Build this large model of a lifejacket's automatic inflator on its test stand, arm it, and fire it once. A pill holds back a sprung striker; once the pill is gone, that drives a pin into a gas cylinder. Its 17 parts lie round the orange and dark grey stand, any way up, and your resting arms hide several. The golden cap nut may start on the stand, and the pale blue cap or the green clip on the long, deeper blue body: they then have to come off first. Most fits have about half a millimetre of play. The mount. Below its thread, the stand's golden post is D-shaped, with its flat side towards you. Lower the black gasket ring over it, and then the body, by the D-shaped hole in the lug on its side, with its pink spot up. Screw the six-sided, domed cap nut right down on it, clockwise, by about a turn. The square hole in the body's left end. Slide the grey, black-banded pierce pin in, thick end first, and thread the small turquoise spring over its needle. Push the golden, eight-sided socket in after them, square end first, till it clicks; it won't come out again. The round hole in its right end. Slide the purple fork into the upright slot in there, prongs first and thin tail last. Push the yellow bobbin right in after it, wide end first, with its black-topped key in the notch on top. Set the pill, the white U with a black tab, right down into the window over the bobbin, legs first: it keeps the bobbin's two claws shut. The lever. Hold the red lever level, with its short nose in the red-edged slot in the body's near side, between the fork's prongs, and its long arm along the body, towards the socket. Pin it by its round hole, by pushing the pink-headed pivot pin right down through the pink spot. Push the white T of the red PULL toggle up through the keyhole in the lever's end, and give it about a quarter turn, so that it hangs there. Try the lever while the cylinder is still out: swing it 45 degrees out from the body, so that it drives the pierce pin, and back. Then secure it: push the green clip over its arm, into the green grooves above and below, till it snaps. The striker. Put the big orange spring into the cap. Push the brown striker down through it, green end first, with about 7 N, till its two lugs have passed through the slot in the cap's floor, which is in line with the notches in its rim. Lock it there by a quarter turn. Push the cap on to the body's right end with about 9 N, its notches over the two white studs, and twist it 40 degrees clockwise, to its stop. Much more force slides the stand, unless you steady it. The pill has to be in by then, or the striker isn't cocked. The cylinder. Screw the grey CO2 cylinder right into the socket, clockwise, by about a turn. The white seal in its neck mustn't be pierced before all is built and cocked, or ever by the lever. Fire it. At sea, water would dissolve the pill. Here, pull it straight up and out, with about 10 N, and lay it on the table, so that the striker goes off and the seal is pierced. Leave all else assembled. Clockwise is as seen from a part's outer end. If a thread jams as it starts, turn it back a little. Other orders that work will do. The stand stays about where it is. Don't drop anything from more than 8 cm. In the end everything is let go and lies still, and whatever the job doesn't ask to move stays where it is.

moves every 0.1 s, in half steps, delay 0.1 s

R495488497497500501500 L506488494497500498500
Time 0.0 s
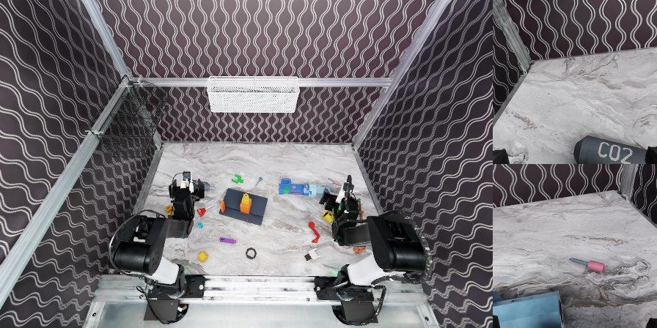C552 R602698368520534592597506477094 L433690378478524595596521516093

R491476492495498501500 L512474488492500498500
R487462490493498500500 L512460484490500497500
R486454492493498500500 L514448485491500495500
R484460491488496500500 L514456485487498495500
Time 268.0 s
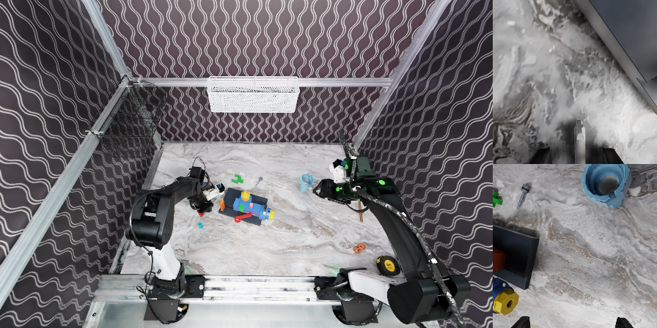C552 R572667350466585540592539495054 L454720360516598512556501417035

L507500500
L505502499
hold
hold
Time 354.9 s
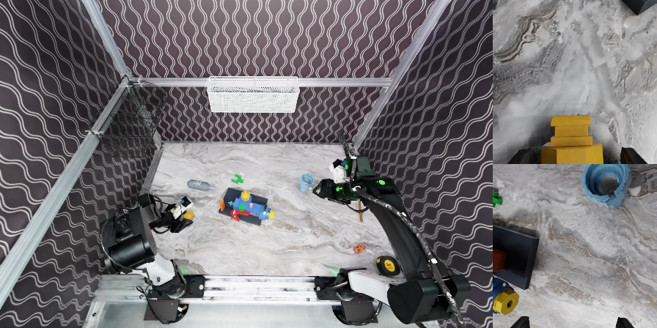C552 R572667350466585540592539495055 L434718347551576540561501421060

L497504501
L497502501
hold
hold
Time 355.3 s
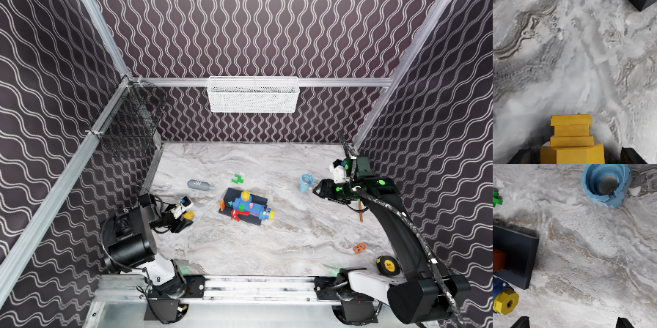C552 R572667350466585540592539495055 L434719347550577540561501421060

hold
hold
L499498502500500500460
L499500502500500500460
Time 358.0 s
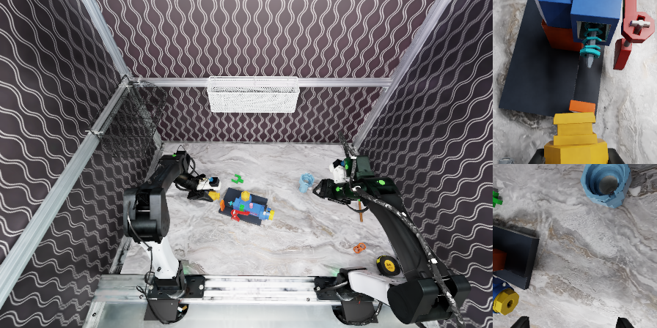C552 R572667350466585540592539495055 L465693359562578492482504402036

L533496487493534496490
L525498485492526498490
L515504479492516498490
L507510476492506498490
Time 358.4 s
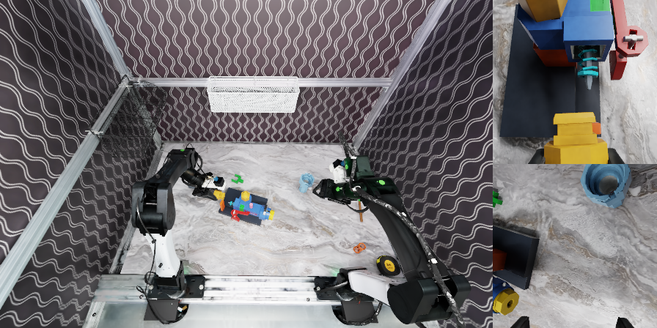C552 R572667350466585540592539495055 L470693360561577484469505405036

L509512477494504499490
L510518478491502499490
L513520482494502499490
L512520484
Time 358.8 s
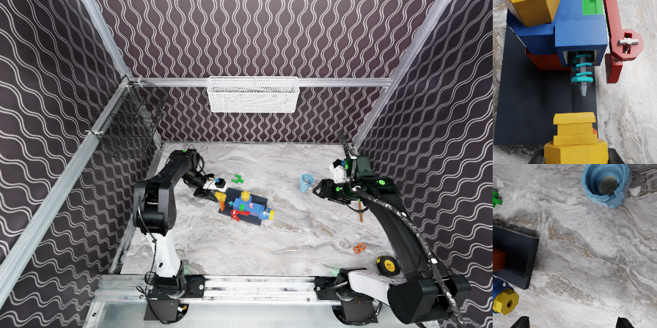C552 R572667350466585540592539495055 L471694359561577483468504406036

L506518485494500499490
L505512487494500499490
L503508488494498499490
L503508488494498499490
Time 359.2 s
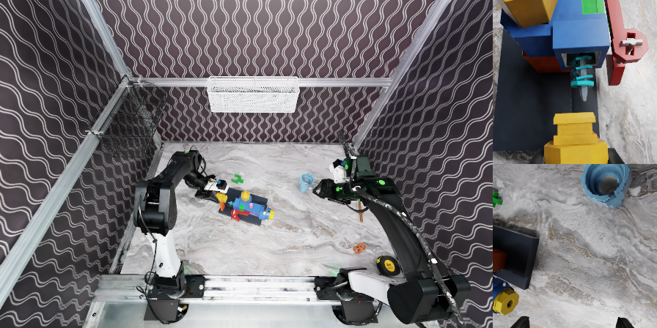C552 R572667350466585540592539495055 L472696359561577483467505406036

L502508485491500499490
L502506485491500499490
L502504485494500499490
L501504487494500499490
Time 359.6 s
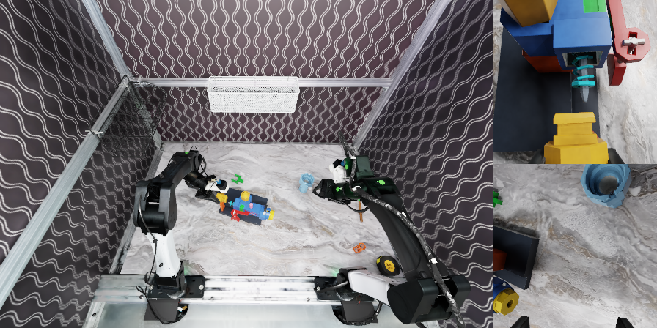C552 R572667350466585540592539495055 L472696358561577482467504406036

L502502489
L502496497
L502496497
L501496498
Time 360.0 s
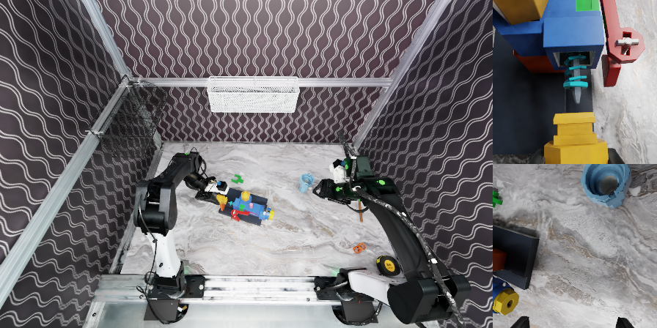C552 R572667350466585540592539495055 L472697357561577481467502405036

L501496498
hold
L502496501
L502496501
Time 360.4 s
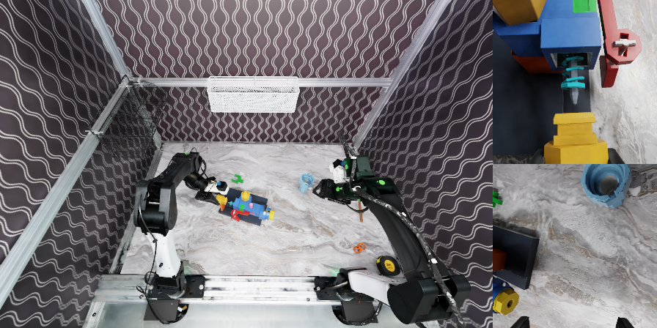C552 R572667350466585540592539495055 L472697357561577480467501405036

L502496501
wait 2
L506498501
L513500498
L513500498
L515500497
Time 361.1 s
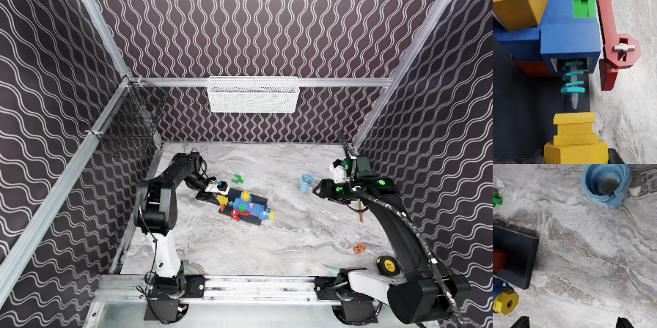C552 R572667350466585540592539495055 L473697356561576479467501406036

L514500499
L517500498
L521500496
L526498492
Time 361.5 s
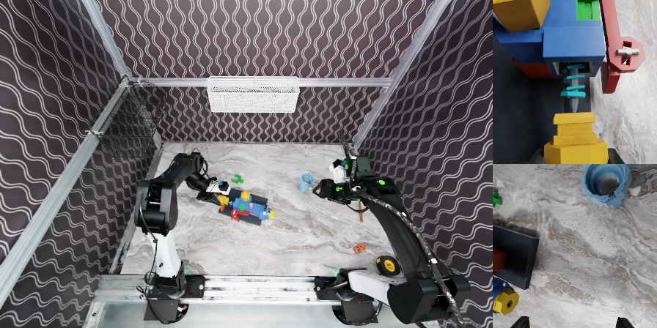C552 R572667350466585540592539495055 L474697356561577480468500405036

L525496494
L518492501506500497490
L515492502506498497490
L516492500506500497490
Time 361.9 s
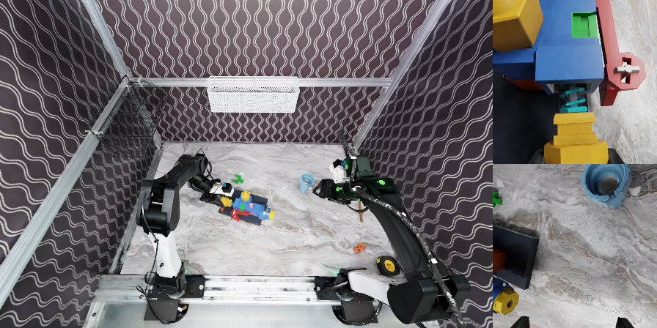C552 R572667350466585540592539495055 L477698355561576478467499406036

L519492499506500497490
L520492498505500499490
L517492498507500500490
L513492501507500500490
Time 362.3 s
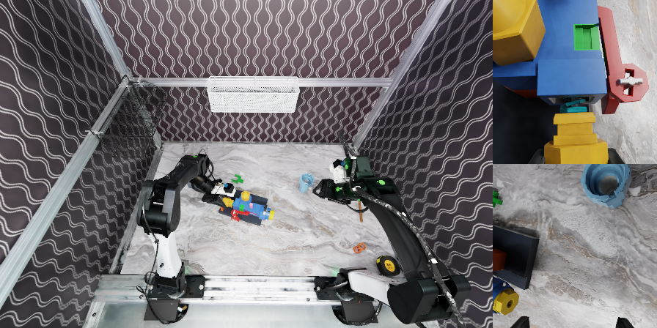C552 R572667350466585540592539495055 L480698354562576478467499406036

L508494502507500500490
L503492502507500500490
L502492504507500500490
L502492504507500500490
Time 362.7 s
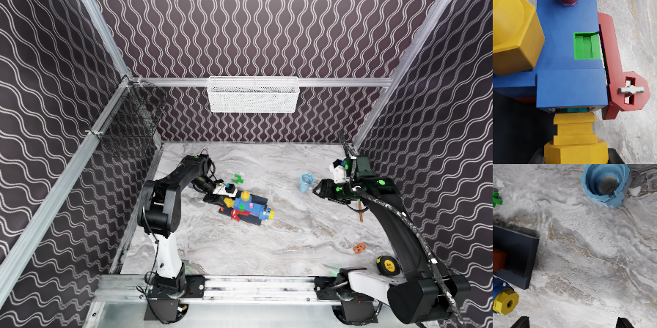C552 R572667350466585540592539495055 L480698354562576478467499406036

L502494504507500500490
L500494504
L500496504
L498498503
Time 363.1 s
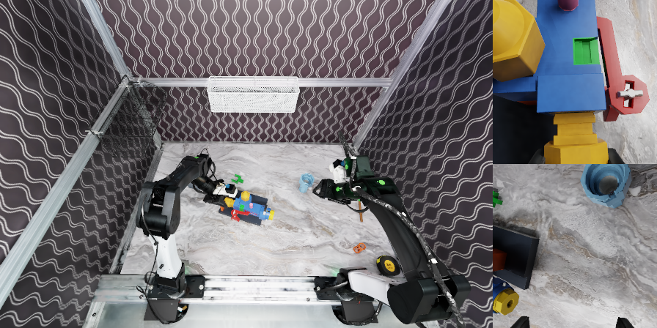C552 R572667350466585540592539495055 L481697354562576479467502406036

hold
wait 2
L502502501
L504502500502500504490
L510502499504500505490
